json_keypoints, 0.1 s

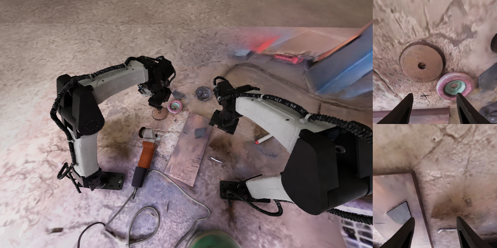R 259 -209 75, 0 1 -100, -38 -92 -1, 61. L 377 81 69, 1 -1 -100, 94 -34 2, 64. Camera 22 -81 626, 41 5 -91, 7 -100 -3
{"right": {"points": [259.1, -210.6, 195.0, 274.3, -171.7, 75.4, 243.3, -247.1, 74.7]}, "left": {"points": [375.1, 82.9, 188.5, 416.2, 66.7, 69.3, 337.5, 95.7, 67.8]}}

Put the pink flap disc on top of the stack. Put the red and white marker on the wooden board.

{"right": {"points": [251.0, -256.3, 201.9, 274.3, -222.9, 83.1, 239.5, -287.8, 80.9]}, "left": {"points": [375.4, 48.7, 189.5, 407.7, 33.9, 69.9, 343.1, 55.5, 69.2]}}
